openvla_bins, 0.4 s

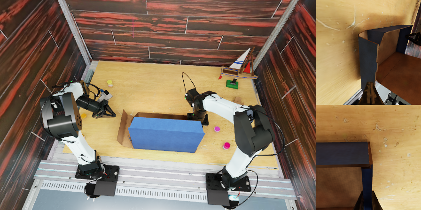R 197 120 914, 1 59 81, 100 5 -5, 9. L -230 53 884, 74 42 53, 67 -37 -64, 0. Camera 883, 1 -55 -84

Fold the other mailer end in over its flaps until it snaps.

128 128 128 128 128 128 0 128 146 153 125 156 108 84
